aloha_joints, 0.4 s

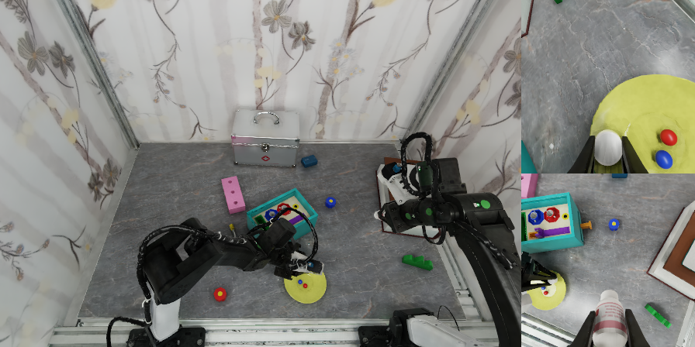R joints 5 61 75 -71 -8 -14, 241 -259 264, 49 19 -85, 36 -93 0, 28. L joints -54 107 49 11 26 52, 195 -80 34, -1 -73 -68, -89 32 -33, 25. Camera -127 59 881, 63 -1 -78, -1 -100 0
[-0.936, 1.873, 0.852, 0.184, 0.458, 0.904, 0.26, 0.087, 1.063, 1.301, -1.241, -0.137, -0.241, 0.29]

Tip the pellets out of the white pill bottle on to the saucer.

[-0.943, 1.904, 0.857, 0.220, 0.452, 0.889, 0.00, 0.087, 1.063, 1.301, -1.241, -0.137, -0.241, 0.00]
